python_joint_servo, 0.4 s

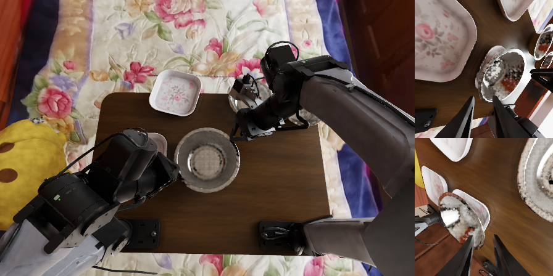R joints 15 96 65 -61 -29 -8, 248 -74 81, -16 47 -87, 33 -80 -49, 34. L joints -36 46 35 -52 9 -70, 149 95 99, 27 -38 -88, 47 -75 46, 33. Camera 86 1 609, 28 1 -96, 2 -100 -1
right.servo_j([0.259, 1.669, 1.140, -1.070, -0.502, -0.135])
right.gripper.move(0.034)
left.servo_j([-0.635, 0.802, 0.612, -0.900, 0.155, -1.228])
left.gripper.move(0.033)

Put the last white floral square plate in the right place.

right.servo_j([0.358, 1.809, 1.352, -0.945, -0.439, 0.371])
left.servo_j([-0.620, 0.790, 0.701, -1.034, 0.190, -1.196])
left.gripper.move(0.034)
